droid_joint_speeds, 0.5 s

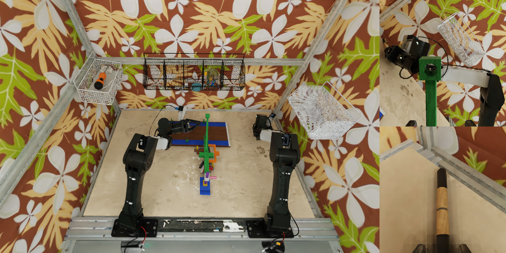R joints -6 138 92 11 33 23, 590 -459 21, 61 -62 -49, -72 -70 -1, 28. L joints -16 128 74 73 63 -73, 457 15 204, 17 -98 15, -57 2 82, 42. Camera -109 64 874, 63 0 -78, 0 -100 1

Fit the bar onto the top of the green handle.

[0.00, 0.00, -0.01, 0.01, -0.02, -0.01, 0.69, 0.00, 0.00, 0.00, 0.00, 0.00, 0.00, 0.54]
